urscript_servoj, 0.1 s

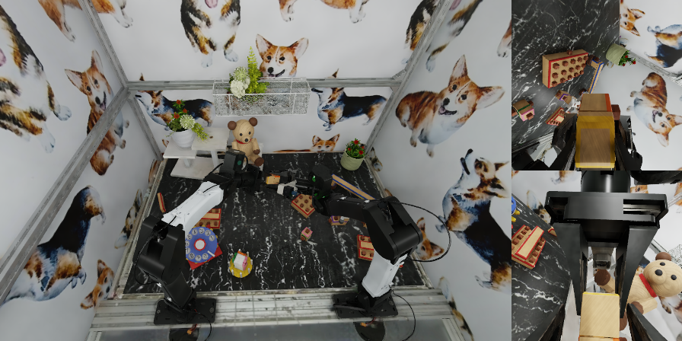R joints 22 104 56 46 -51 -55, 386 -2 228, 29 96 -3, 58 -15 80, 60. L joints -26 96 77 -16 32 -96, 386 12 236, 38 -78 -50, 59 -21 78, 31. Camera -130 71 884, 65 -2 -76, -3 -100 0
servoj([0.3863, 1.8154, 0.9745, 0.8019, -0.8825, -0.9660]) # right
rq_move(89) # right
servoj([-0.4562, 1.6783, 1.3392, -0.2800, 0.5635, -1.6679]) # left
rq_move(169) # left

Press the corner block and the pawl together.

servoj([0.3649, 1.8140, 0.9755, 0.7463, -0.7696, -0.9632]) # right
rq_move(90) # right
servoj([-0.4572, 1.6784, 1.3398, -0.2743, 0.5374, -1.6728]) # left
rq_move(255) # left
